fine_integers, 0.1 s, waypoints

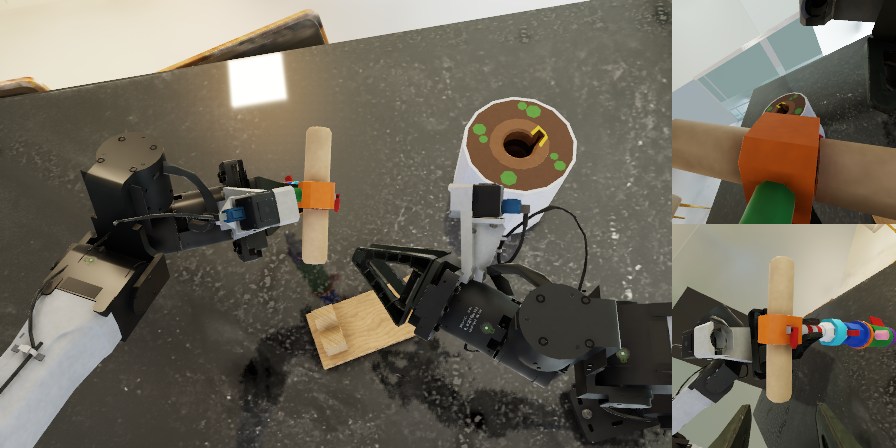R 188 -27 311, 72 69 -5, 31 -38 -87, 45. L 279 15 292, 7 -97 -24, -88 5 -47, 13. Camera 5 8 844, 39 -2 -92, -24 -97 -8
18785,-2746,31148,-16956,2581,-10003,4464,27908,1532,29151,11273,-17615,14387,1314

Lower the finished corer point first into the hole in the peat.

24815,-1649,27795,-16887,-3604,-13313,4506,27045,2635,34129,10147,-16362,14620,0
